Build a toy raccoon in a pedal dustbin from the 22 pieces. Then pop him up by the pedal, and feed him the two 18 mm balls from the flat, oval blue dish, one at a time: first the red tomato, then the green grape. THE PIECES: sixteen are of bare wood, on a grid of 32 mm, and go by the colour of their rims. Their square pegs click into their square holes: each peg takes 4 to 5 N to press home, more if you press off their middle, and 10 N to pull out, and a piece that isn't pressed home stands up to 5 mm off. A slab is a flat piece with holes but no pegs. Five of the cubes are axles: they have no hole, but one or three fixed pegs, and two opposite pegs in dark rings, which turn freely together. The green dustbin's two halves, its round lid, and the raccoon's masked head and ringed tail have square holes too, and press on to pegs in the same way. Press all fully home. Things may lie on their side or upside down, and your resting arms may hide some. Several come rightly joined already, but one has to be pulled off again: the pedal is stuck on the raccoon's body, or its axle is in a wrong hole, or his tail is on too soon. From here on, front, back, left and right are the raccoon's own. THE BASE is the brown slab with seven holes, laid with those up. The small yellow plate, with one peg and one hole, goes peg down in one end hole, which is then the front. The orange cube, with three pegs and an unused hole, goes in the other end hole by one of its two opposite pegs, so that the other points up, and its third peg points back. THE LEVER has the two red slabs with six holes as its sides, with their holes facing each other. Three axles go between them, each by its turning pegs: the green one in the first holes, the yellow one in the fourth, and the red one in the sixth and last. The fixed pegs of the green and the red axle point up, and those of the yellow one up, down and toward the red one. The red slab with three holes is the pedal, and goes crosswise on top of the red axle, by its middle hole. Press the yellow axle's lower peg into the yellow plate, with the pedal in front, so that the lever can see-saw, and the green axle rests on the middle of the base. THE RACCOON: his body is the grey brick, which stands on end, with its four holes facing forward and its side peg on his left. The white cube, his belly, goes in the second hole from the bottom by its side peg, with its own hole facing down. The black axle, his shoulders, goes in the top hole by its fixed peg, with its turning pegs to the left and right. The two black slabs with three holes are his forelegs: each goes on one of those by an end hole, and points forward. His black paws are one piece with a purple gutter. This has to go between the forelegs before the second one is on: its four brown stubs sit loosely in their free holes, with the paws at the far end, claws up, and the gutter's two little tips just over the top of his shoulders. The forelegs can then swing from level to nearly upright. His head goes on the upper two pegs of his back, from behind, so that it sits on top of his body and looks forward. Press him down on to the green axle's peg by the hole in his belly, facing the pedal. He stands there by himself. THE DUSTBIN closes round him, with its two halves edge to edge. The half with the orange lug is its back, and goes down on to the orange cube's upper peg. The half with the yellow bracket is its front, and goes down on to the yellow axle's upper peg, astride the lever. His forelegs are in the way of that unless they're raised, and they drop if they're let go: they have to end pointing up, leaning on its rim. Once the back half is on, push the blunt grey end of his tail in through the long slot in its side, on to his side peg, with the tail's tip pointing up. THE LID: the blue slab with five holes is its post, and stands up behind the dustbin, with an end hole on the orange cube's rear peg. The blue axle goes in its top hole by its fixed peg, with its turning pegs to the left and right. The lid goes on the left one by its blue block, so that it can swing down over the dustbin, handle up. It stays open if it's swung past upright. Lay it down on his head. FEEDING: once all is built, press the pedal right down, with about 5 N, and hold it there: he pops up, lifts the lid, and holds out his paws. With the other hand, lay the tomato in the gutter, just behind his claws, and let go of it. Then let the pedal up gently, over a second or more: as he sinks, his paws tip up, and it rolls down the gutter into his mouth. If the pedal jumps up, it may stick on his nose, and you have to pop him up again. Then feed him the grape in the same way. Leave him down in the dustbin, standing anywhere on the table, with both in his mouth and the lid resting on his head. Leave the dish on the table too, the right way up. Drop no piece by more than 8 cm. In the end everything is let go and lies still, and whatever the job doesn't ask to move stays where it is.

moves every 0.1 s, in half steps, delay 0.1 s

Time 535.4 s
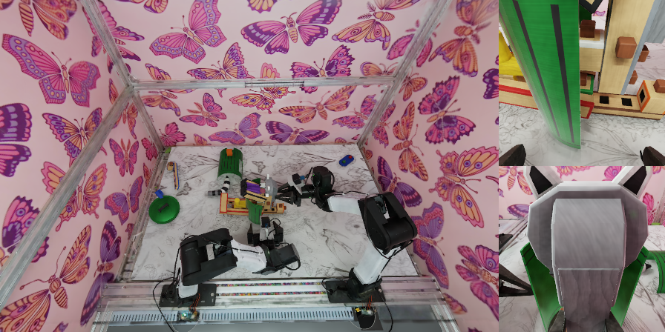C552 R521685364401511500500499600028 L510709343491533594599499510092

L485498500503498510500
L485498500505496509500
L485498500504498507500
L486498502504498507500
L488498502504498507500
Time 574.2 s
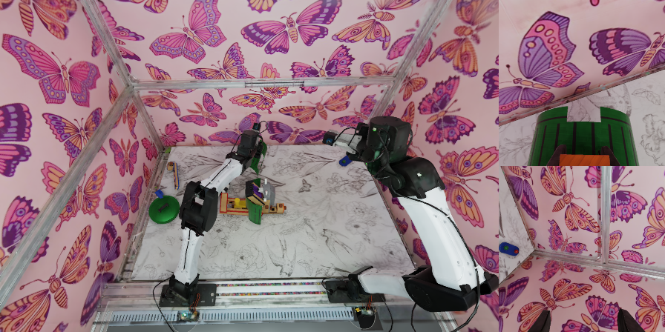C552 R581611374517533593508406532051 L504678432522546586594513469028

L557350466534516494490
L543356470533514492490
L552352463533516492490
L536362472531512491490
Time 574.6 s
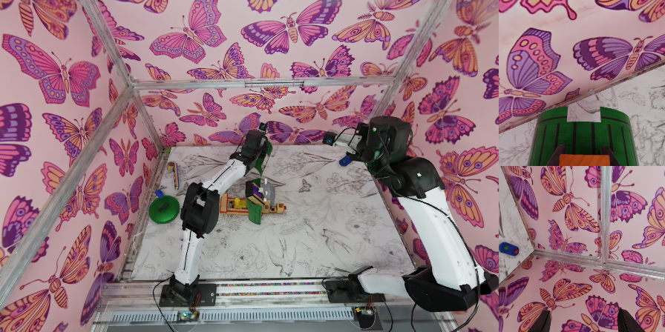C552 R581611374517533593508406532051 L511674429527543586592516463028

L548360465533514490490
L536368472531512491490
L551366461532516488490
L563364454532520488490
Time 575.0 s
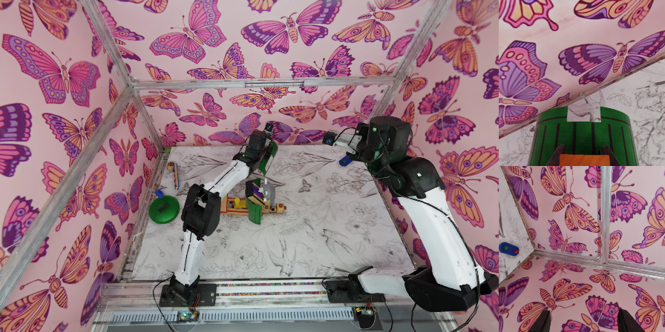C552 R581611374517533593508406532051 L517672425531542585589518458028

L550368460532516488490
L561370452531518486490
L539376465529512487490
L546388459525516486490
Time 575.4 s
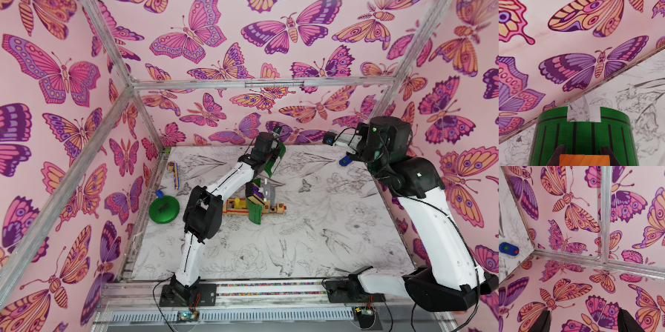C552 R581611374517533593508406532051 L526669420538540583585519452028

L556396450523518487490
L569402439523522487490
L557402447523518487490
L556412445521520485490
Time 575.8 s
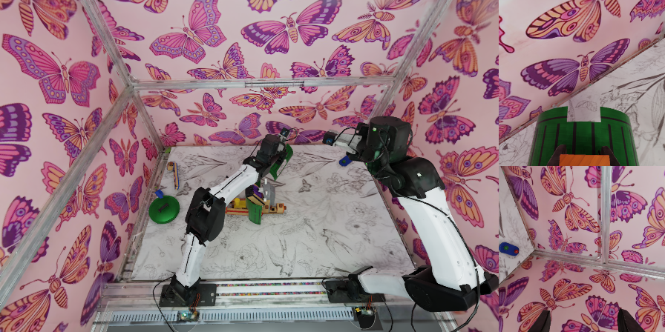C552 R581611374517533593508406532051 L532668416543540581582520447028

L554420444517520487490
L560428438515522487490
L546422451517516487490
L552430444514518485490
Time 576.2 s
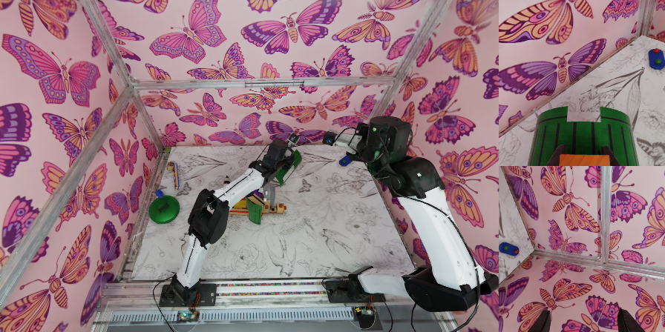C552 R581611374517533593508406532051 L541670409550541576577519439028

L553440442512520486490
L558446436510522486490
L547438450512516486490
L550440445512518484490
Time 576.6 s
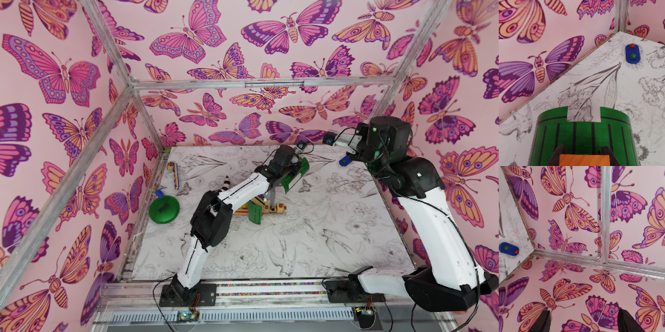C552 R581611374517533593508406532052 L550674401557543570570517431028

L551450442510518484490
L558462436506520486490
L545454449508516485490
L548456446508518485490
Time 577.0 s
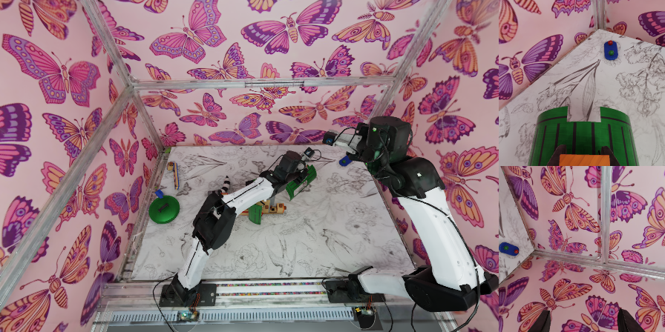C552 R581611374517533593508406532052 L557676393563545564564516425028

L547468442504518486490
L554476436502518487490
L546468446504516486490
L547474442502516485490
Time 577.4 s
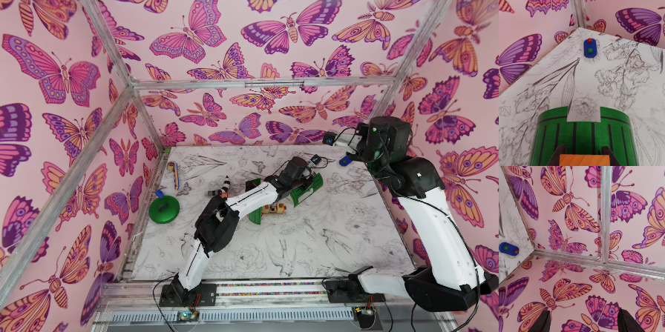C552 R581611374517533593508406532052 L562679386567546558559514420028

L546486440500518487490
L550494432498518488490
L542484447500514487490
L546490440500516487490
